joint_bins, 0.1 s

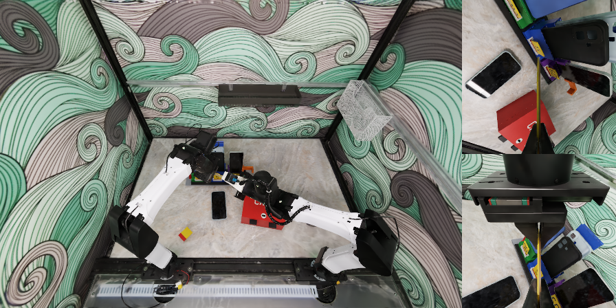R joints 52 85 53 15 -2 -26, 282 68 249, 57 78 -27, 79 -43 43, 3. L joints -27 90 91 -66 3 -89, 323 130 235, 36 -24 -90, 79 -43 43, 3. Camera -120 60 894, 64 0 -77, 0 -100 1

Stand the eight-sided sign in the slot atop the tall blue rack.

128 128 128 128 128 128 0 128 128 128 128 128 128 109
